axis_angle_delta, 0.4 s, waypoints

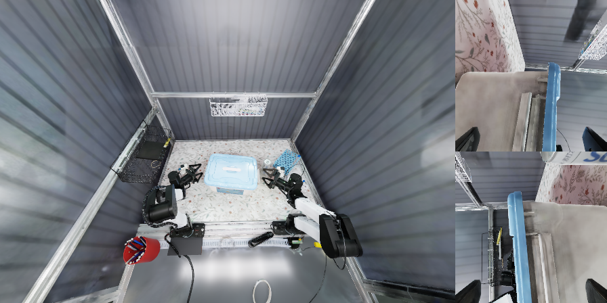R 282 -175 168, 66 73 -17, -12 -12 -99, 92. L 337 247 151, 71 -69 -11, 11 -4 99, 91. Camera -121 68 902, 63 -1 -77, -2 -100 0

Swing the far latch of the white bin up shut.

right position: 0.1 -0.1 0.1; rotation: 0.13 0.56 0.82 0.3; gripper: 9.3
left position: 0.1 -0.1 1.5; rotation: 0.14 -0.98 -0.14 3.1; gripper: 9.2
